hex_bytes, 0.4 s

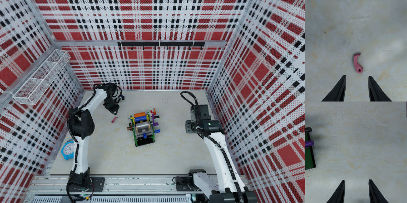R 224 675 380, -1 87 50, 100 0 2, 38. L -284 798 571, 3 100 4, 78 0 -62, 35. Camera 879, 0 76 65, 100 0 0

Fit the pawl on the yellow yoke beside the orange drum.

80080080080080080096C7FF7FC8868008097F5A32
